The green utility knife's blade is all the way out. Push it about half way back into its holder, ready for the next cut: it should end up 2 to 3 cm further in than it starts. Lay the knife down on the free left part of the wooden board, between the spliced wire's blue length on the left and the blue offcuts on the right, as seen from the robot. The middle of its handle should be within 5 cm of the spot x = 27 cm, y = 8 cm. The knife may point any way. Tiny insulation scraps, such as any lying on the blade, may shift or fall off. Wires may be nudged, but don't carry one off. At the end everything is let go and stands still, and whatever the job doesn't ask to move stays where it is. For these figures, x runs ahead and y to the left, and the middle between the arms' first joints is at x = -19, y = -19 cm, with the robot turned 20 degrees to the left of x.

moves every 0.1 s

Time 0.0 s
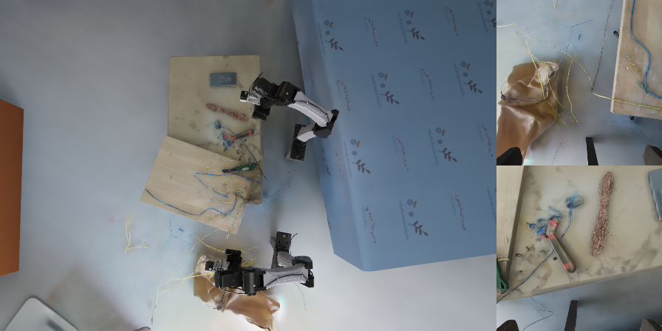C582 R509796364455589507518502598092 L476796191455589509519500598092

R499510489500498502500 L496503504503500499500
R499520477500496504500 L491507508507500498500
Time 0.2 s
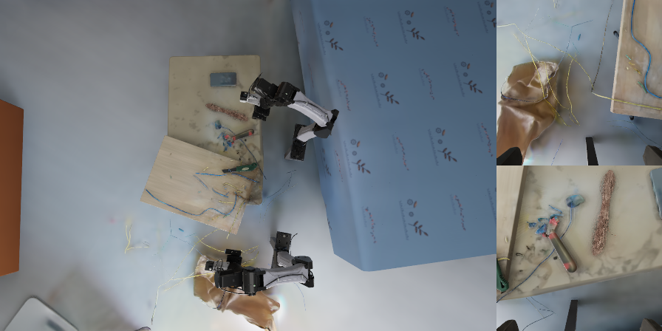C582 R509799363457590505517503599092 L476796191455589509519500598092

R499526468501495506500 L486511513511501497500
R497519467502496510500 L481513518514501497500
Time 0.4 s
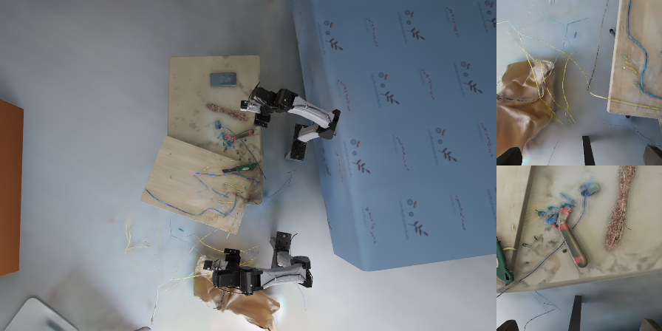C582 R510805357458591502513504599092 L475798192457589511520497598092

R493514470503498513500 L479513520516500497500
R491506483503500512500 L483507516514500499500
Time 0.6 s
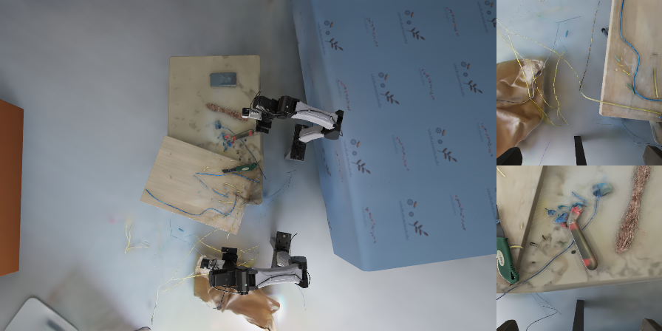C582 R510810350455589500507504600092 L472801194460590518520490597092

R490508484502501511470 L483506517514500499460
R489511481502500512470 L482507518516500499460
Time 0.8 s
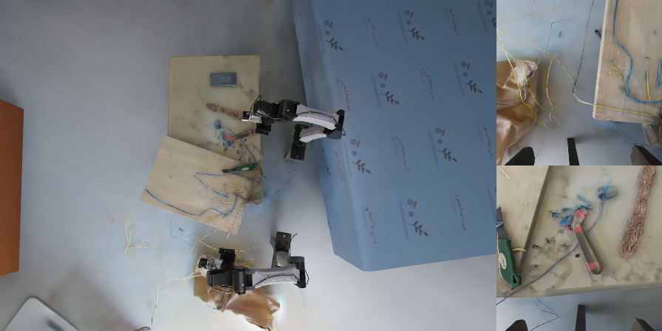C582 R510812347452588500506504600071 L470802196460589522520485597063

R492518473502498512484 L479510520517500498460
R493509481501500511500 L483508516514500499478
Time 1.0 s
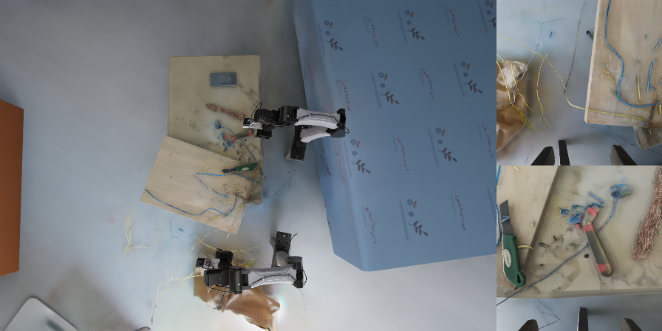C582 R510818341451587498502503600063 L468804198462588528519478596038

R490506483501501512500 L483507517515500499488
R488508481501501513500 L482506518516500499500
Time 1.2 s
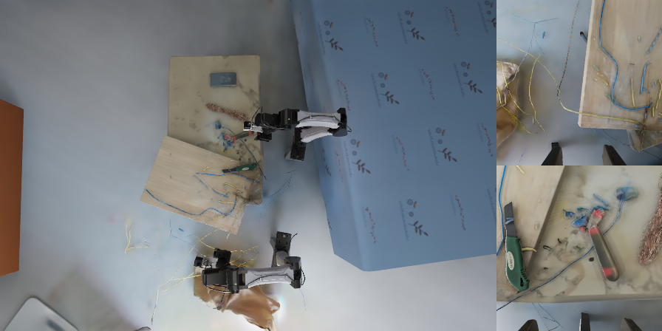C582 R510820338448585498501503600063 L466805200463587532519474594032

R490517472501499512500 L479509521518500498500
R491509481501501511500 L483508517514500498500
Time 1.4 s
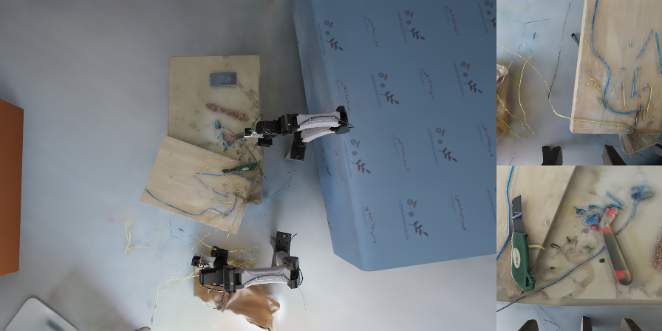C582 R510825333447585496496503600063 L463807202464586537519467593032

R489506483500502512500 L483508517515500498500
R487507481500502514500 L482506518516500498500
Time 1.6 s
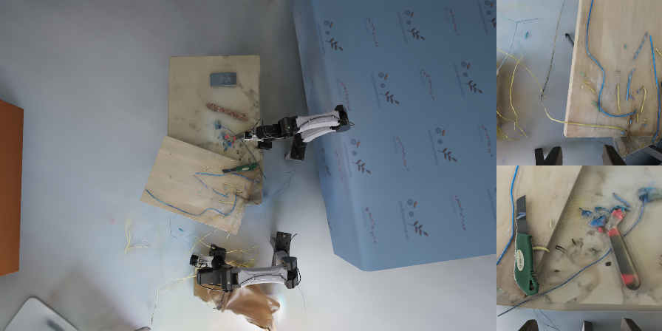C582 R510828330445583496496502600063 L461809204465584541518463591032

R490514473500499513500 L480508521518500498500
R490507480500501512500 L484507517515500498500
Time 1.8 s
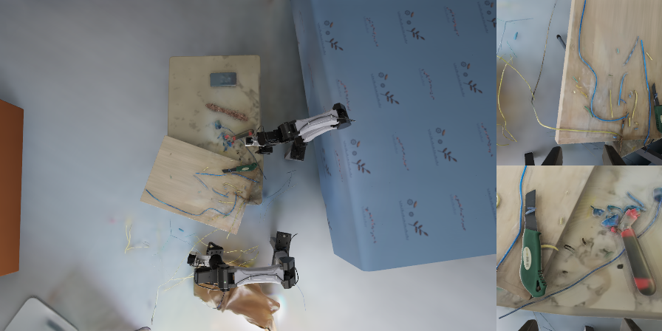C582 R511833324444583494491501600063 L459811206466582547517457589032

R487505482499502513500 L484507517515500498500
R484507480499502514500 L483505519516500498500
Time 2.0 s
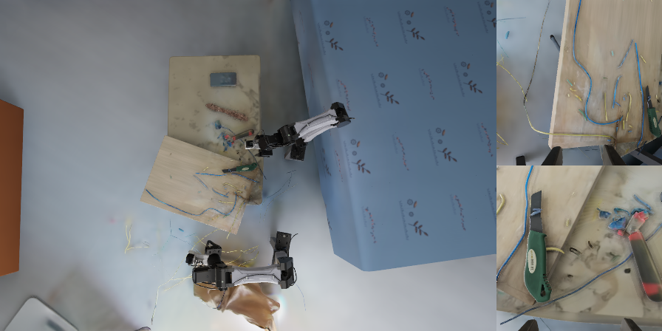C582 R510836321441581494491501600063 L457812208467580550516452586032

R486516473499500513500 L480508521518501497500
R487509481498501511500 L485507517515501497500
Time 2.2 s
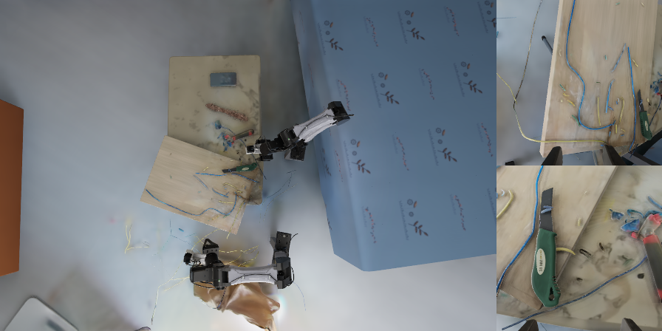C582 R510840317439579492487500599063 L454814210468577555515447583032

R483510482498503510500 L485507518516501497500
R480512481498503510500 L484506520517501498500
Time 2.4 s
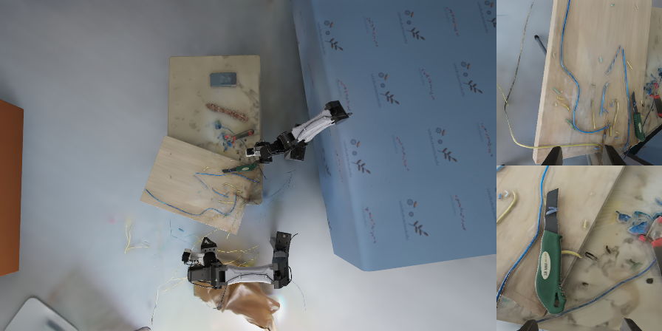C582 R509843314438578492487500599063 L452815212469575559515442580032

R481520477498502509500 L482507521518501497500
R484515482498502509500 L485506518515501497500
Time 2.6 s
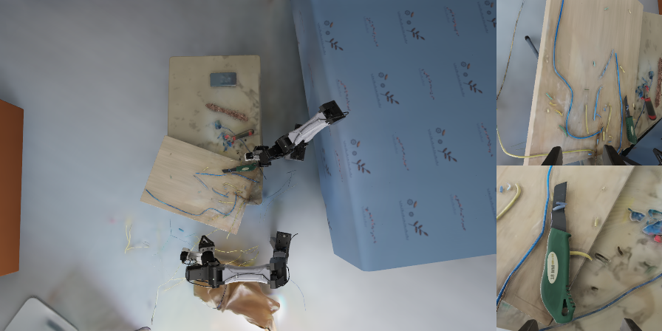C582 R508849311438578492485499599063 L449817213470571563513437577032

R482508485497504510500 L487504517514501498500
R481503487497504510500 L490502516513502499500
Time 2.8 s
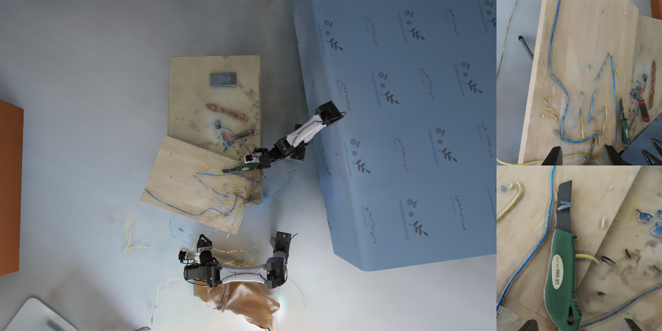C582 R507851308436577491485499599063 L448818215470569566512434574032

R483505488497504508500 L490502515512502498500
R486506491498503507500 L491503514511502498500
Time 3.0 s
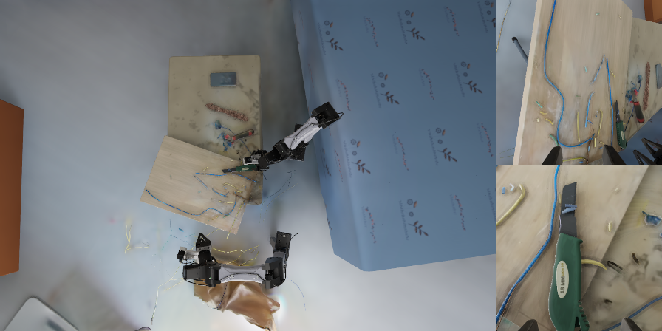C582 R505854307435576491486499599063 L446819216470567569512431572032

R487503493498503506500 L493502514510502498500
R488501494498503506500 L495500513510502499500
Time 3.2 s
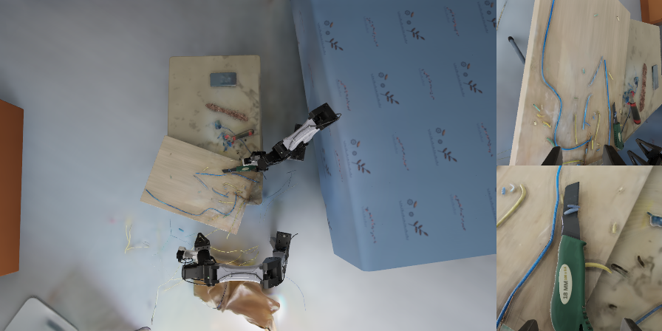C582 R504855306435575491486499599063 L445819216470565570511430570032

R489500494498503506500 L496500513509502499500
R491501495499502505500 L496502512509502498500
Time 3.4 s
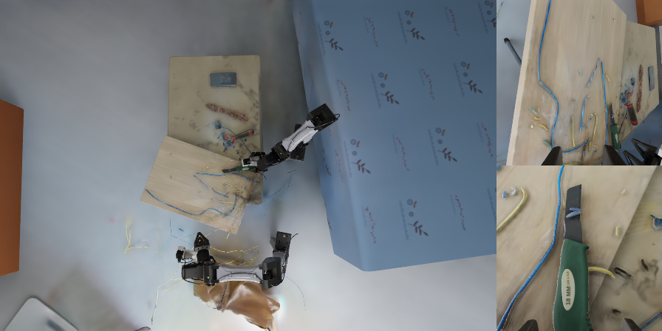C582 R503856305434575491486500599063 L444819217470563571511428569032

R492502495499502505500 L496503512508502498500
R492503496499502504500 L497503512508502498500
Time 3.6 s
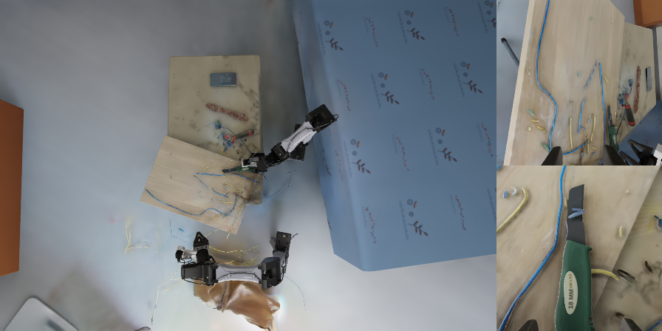C582 R503857304434574491486500599063 L443820217470562572511427567032

R493501497499502504500 L498502511507503498500
R494498498499503504500 L499501510506503498500
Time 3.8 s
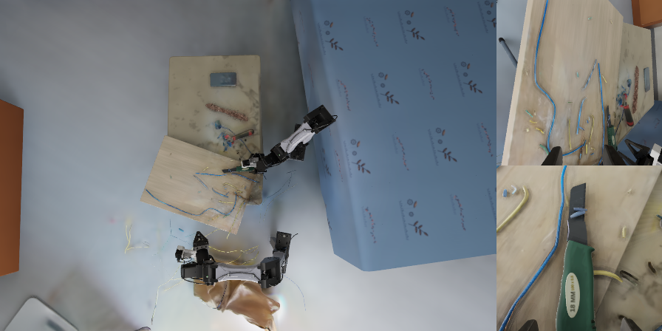C582 R502858303434574490486500599063 L443820218471562573510426567032

R495496499499503504500 L500500509506502498500
R496497500500503504500 L500498508505502499500
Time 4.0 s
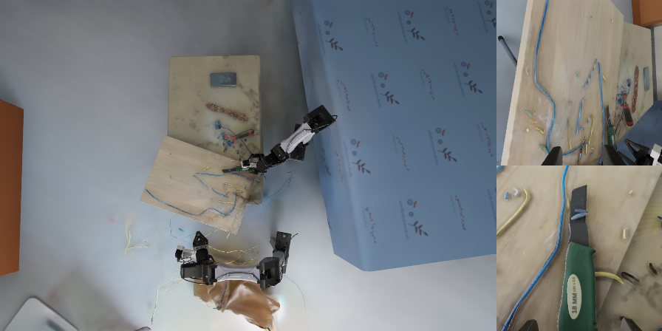C582 R502858303433574490486500599063 L443821218471562573510426566032

R496497501500502503500 L500497508505502500500
R497497501500502503500 L501497508505503500500
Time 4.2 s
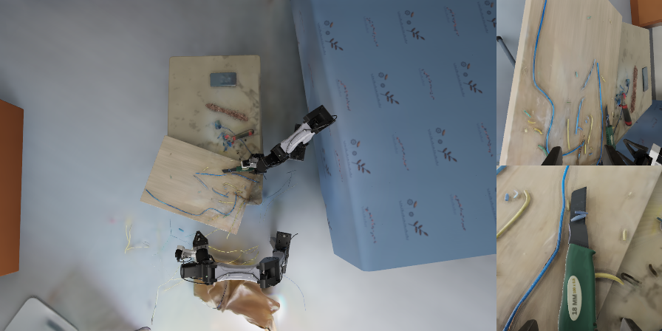C582 R502858303433573491487500599063 L443820219471561574510425565032

R497498501500502502500 L500498507504502500500
R498498501 L500500505503501499500
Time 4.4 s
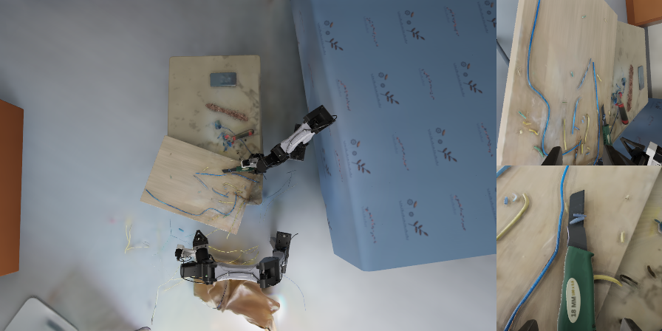C582 R502857303432572491488500599063 L443820220472559576511424564032

L500500503
L500501501
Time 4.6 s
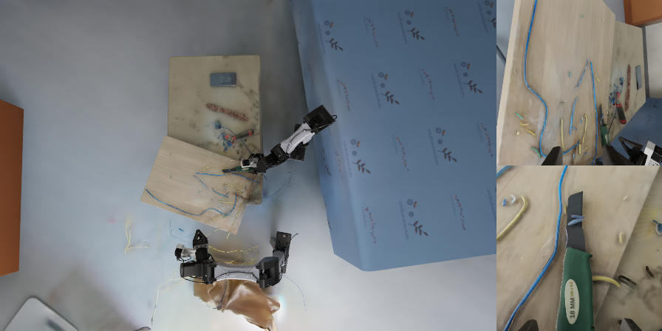C582 R501857303431572492488500599063 L443820220472558577511423563032

hold
hold
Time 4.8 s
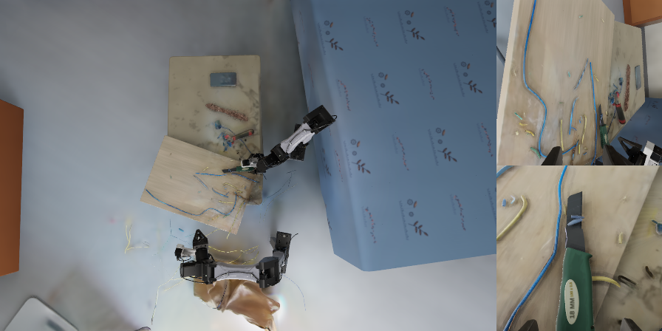C582 R501857303431572492488500599063 L443820220473558577511423562032

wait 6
R495508498
R491515497
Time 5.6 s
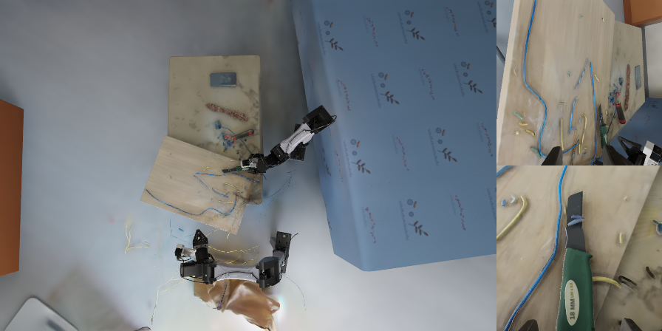C582 R501858303432573492488500599063 L443820220473558577511423562032

R488519497500501500500
R490512498
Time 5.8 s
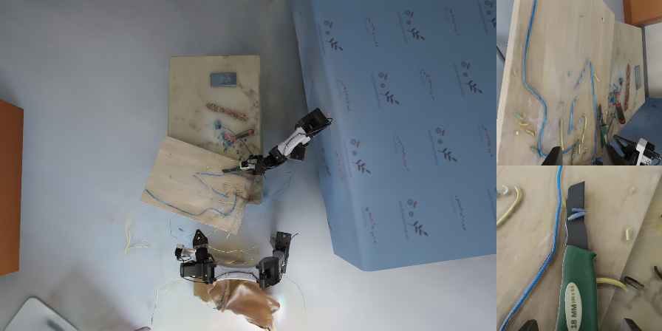C582 R500862302433574493488499599063 L443820220473558577511423562032

R490507498498501502500
R490506499498501503500
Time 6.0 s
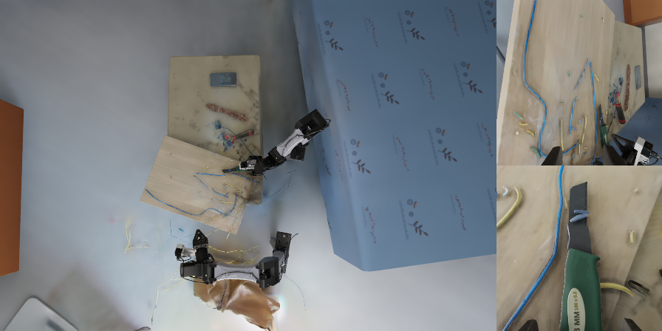C582 R499863302432573493489499599063 L443820220473558577511423562032

R491508500
R492509501
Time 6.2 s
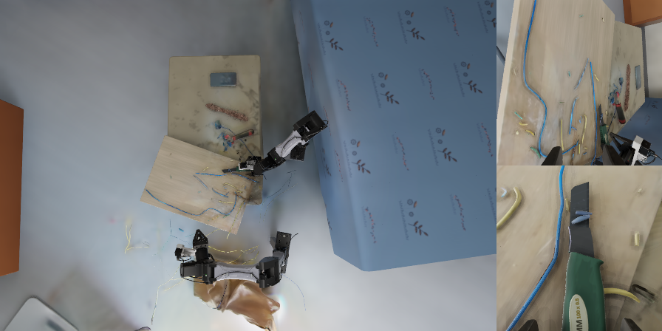C582 R498865301432573493489500599063 L443820220473558577511423562032

R492508502
R493508502
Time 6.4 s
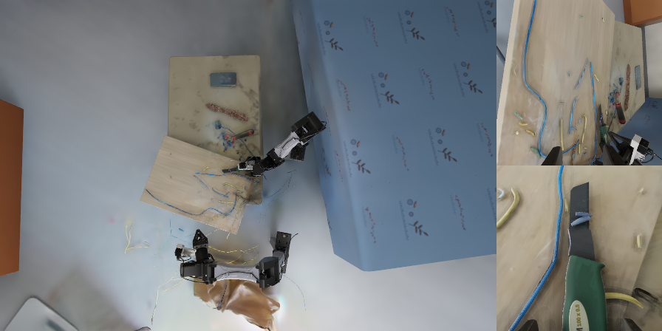C582 R497866301431572493489500599063 L443820220473558577511423562032

R493508502
R495506501
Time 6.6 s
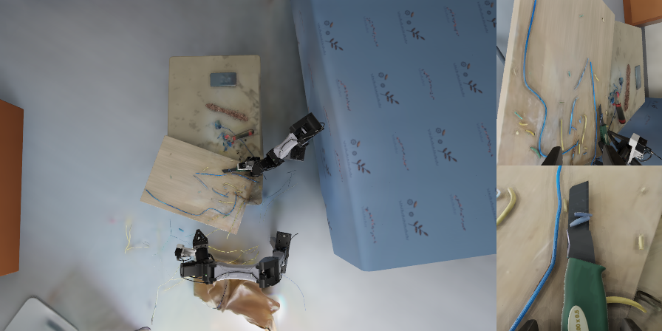C582 R496867301431572493490500599063 L443820220473558577511423562032

R496504502
R497502502
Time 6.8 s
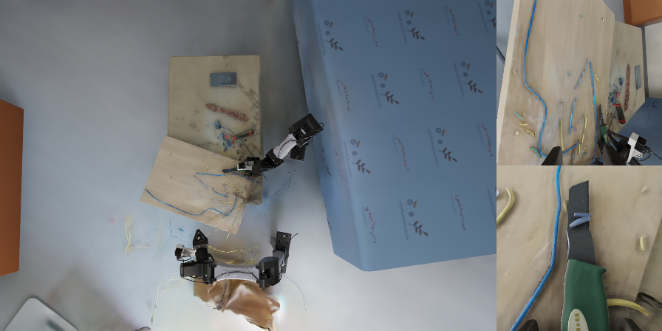C582 R496867301431572493490500600063 L443820220473558577511423562032

R498502502
R499502502
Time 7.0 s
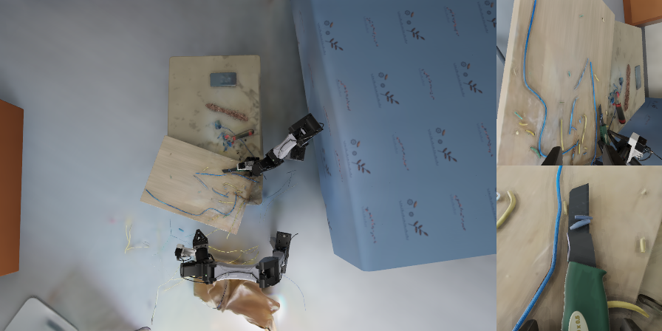C582 R495867301430571493490501600063 L443820220473558577511423562032

R499503503
R500503502
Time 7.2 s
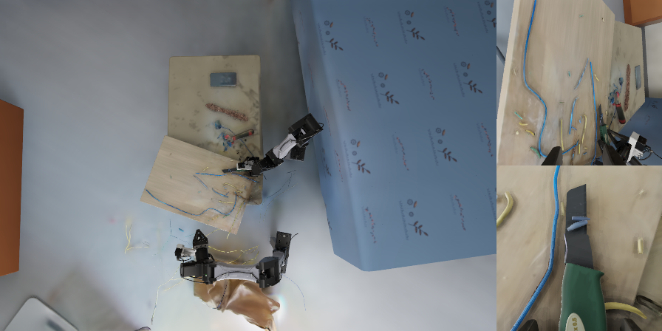C582 R495867302430571493491500600063 L443820220473558577511423562032

R501503501
R501502499
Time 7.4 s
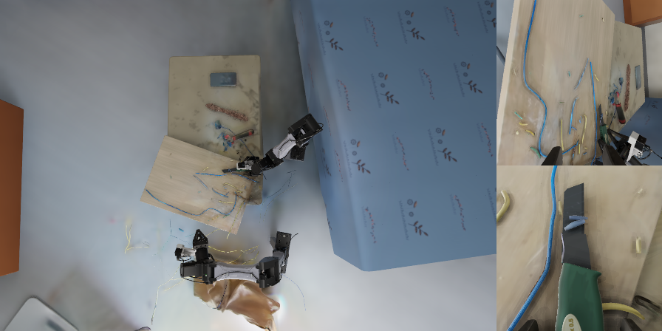C582 R495868302430572493490500600063 L443820220473558577511423562032

hold
hold
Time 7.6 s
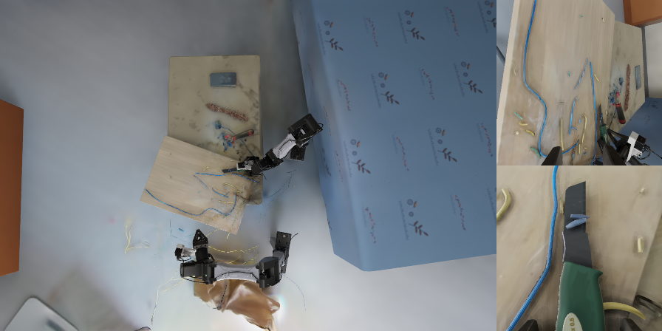C582 R495868302431572493490500599063 L443820220473558577511423562032

hold
hold
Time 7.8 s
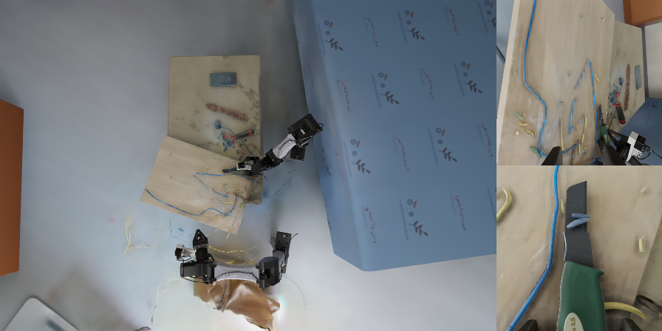C582 R495868302431572493489500599063 L443820220473558577511423562032

R500500500500501500460
R500500500500501500460
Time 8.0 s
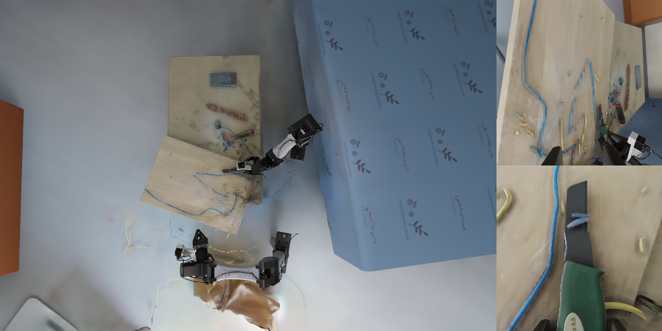C582 R495868302431572493489500599041 L443820220473558577511423562032

R500499500500501500460
R500499500500501500464
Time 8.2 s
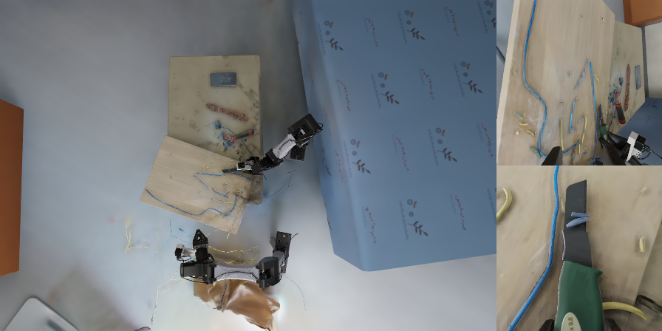C582 R495868302431572493489500599037 L443820220473558577511423562032

R500499500500501500464
R500499500500501500464
R497492498 L496503503503500499500
R495484497 L493506506506501499500
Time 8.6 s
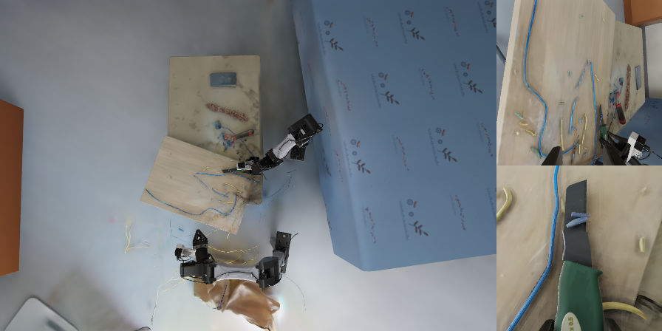C582 R495868302431572493489500599037 L443821220473558577510423562032

R488471493 L486510511511501498500
R482459490 L482511516516501498500
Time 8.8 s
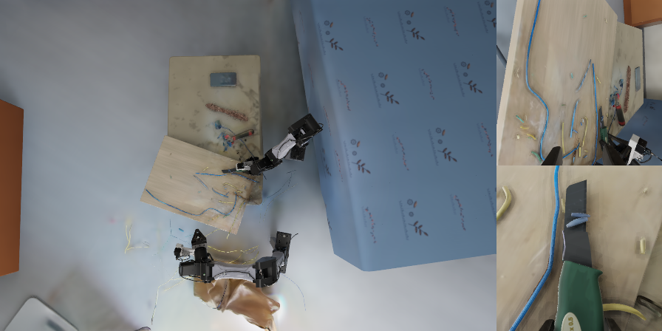C582 R494866301433574494489499599037 L441824221474557578508421560032

R481457489 L484505517516501499500
R477459486499500502490 L484501519517502500500
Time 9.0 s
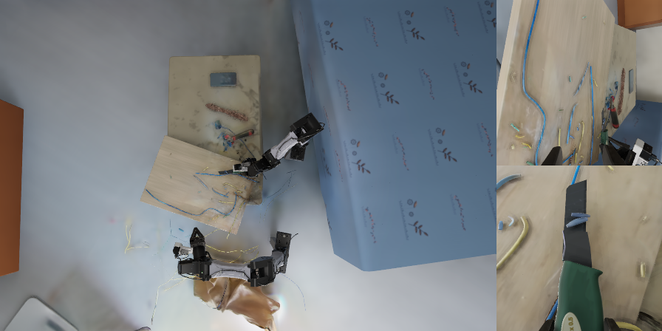C582 R490860298431572493489500599037 L438828223474553581505417555032

R476466485500499501490 L482497520518502501500
R476471485 L483496519518502501500
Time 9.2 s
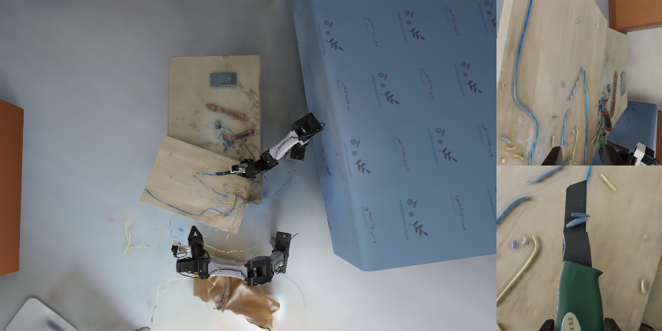C582 R486855295430571492489501599037 L435829225474547584504413550032

R471480482500498500490 L484500518518502500500
R469490481502497498490 L484499518519503501500
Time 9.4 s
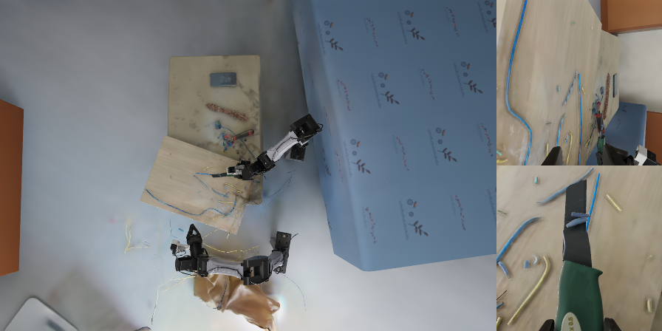C582 R482852292430571492489501599037 L433832227474542587502410544032

R468493480502496498490 L483498518518503501500
R465491478501496499490 L483497518518503501500
